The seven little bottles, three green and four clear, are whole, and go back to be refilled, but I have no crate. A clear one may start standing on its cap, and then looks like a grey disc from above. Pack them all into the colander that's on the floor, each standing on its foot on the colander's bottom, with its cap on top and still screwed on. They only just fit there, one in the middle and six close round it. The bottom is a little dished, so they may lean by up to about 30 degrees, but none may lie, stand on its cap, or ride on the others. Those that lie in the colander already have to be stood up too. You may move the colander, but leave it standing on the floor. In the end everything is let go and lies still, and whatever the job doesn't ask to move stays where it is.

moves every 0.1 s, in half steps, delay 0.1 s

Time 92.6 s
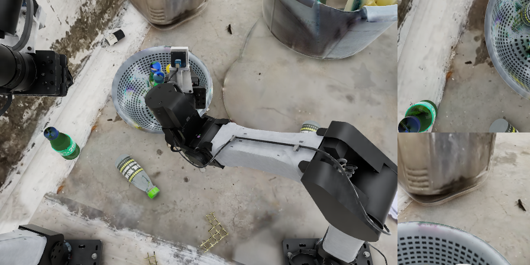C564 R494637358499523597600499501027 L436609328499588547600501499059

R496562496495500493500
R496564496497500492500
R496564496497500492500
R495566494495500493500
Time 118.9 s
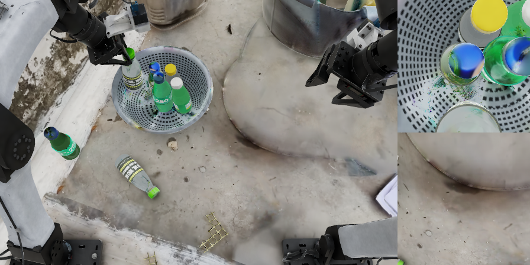C564 R565619330474595517588531465061 L460638364542589517530504405029

R558480493525480475500 L514504484494506499500
R560478495525480475500 L512510483492506499500
R558476499525480475500 L510510485492504499500
R558476499525480475500 L507508489494504499500
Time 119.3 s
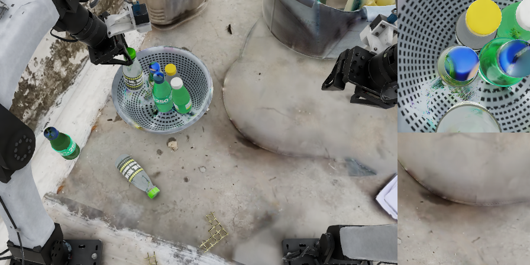C564 R571618330481596522594524475061 L461637363542589516528503404029

R556476500525478475500 L505506493
R554474500525478475500 L504504498
R540476499522484479500 L504500498
R536478500520486482500 L504498500
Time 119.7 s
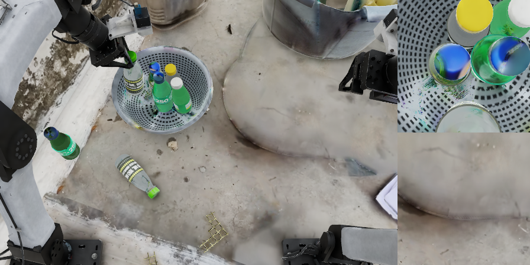C564 R580615330489595530598515488061 L461638362542590513527501404029

R534480500520488484500 L504498500
R536478502520490484500
R528478501517492486500
R524478501517494488500
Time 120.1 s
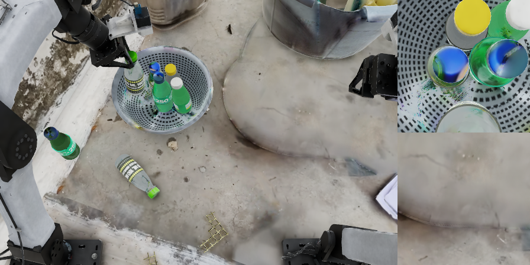C564 R583615330493594534599510494061 L461638362543589513527501404029

R524480501515494488500
R526478501517494488500
R526478501517494488500
R524478499517494488500
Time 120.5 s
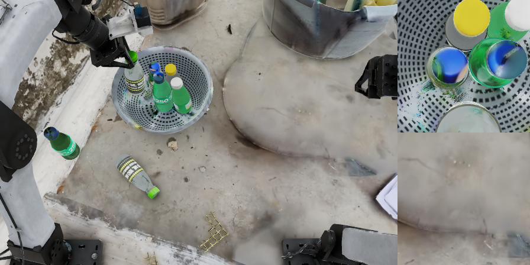C564 R586614330495593537600506499061 L461638362543589513527501404029

R520480500513498490500
R514482500511500495500
R510484501512502497500
R510484501510502497500
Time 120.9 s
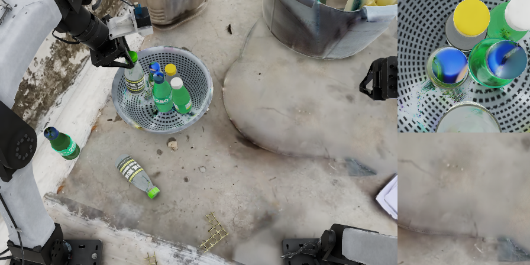C564 R587613330497592539600502502061 L462638362543589513527501404029

R508484499510502497500
R508484499510502497500
R508486499510502499500
R506490499506502499500
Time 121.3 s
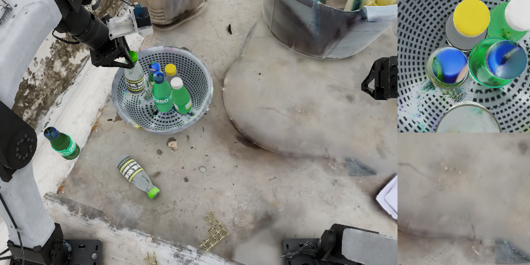C564 R588612330498591541600502501061 L462638362543589513527501404029

hold
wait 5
L502506500
L502512500502498500500
L504514500
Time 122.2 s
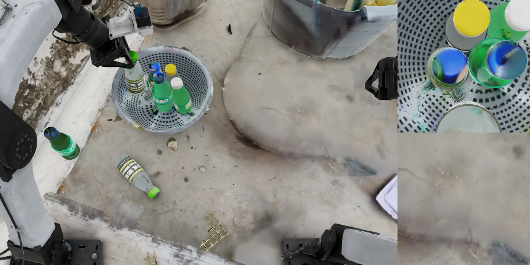C564 R589611330499590543600501501061 L462638362543589513527501404029

L504518498
L504510500504498498500
L502504500506498497500
L502504498506498497500
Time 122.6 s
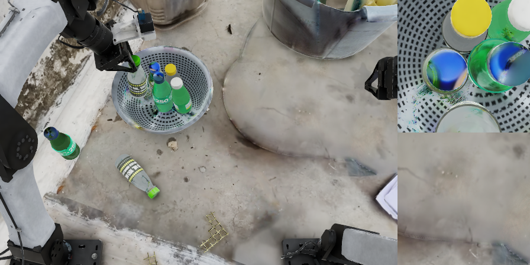C564 R589611330499591543600501500061 L462644362543589512526500404029

L504498498508498497500
L504492498508498497500
L506488497510498497500
L504486498509498495500
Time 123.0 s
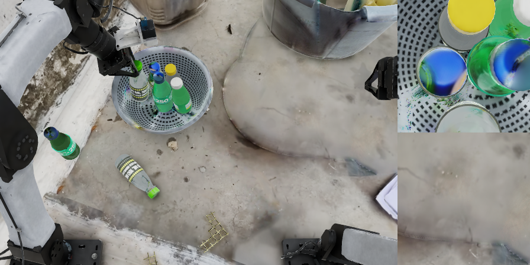C564 R589611330499591543600501500061 L463647362543589512526500403029

L504488496509498495500
L504488496509498495500
L506490497510498497500
L506486497510498497500
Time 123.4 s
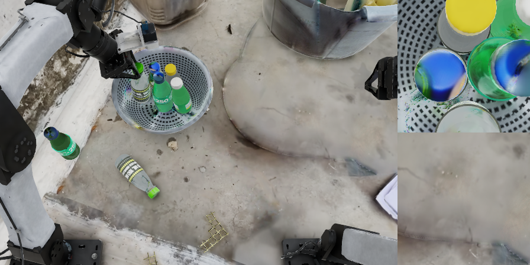C564 R589611330499591543600501500061 L463649362544589513526501404029

L506488497508498497500
L504490496508496497500
L502488496508496497500
L502490496508496497500
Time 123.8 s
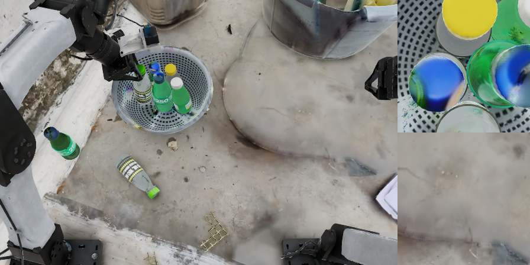C564 R589611330499591543600501500061 L464651362544589513526501404029

L504490498508498497500
L502488498508498497500
L502490498506498497500
L504492498506498497500
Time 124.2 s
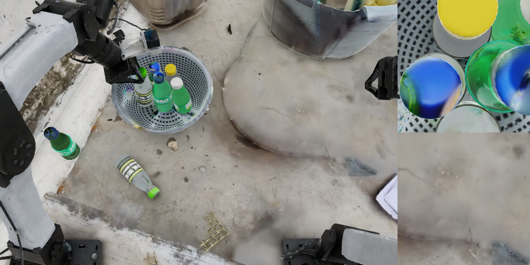C564 R589611330499590543600501500061 L465653362544589514526502404029

L504492496506498497500
L504496496
L504496496506498497500
L504494498506498497500
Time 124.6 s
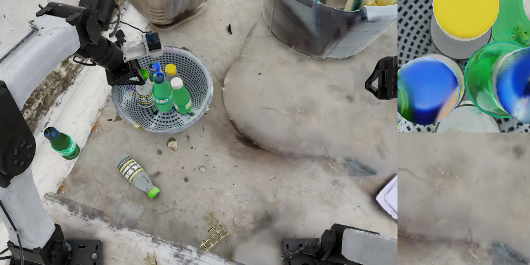C564 R589611330499590543600501500061 L465655362544588514526502404029

L504494498506498497500
L504498496
L501500494
L500500500500500500500
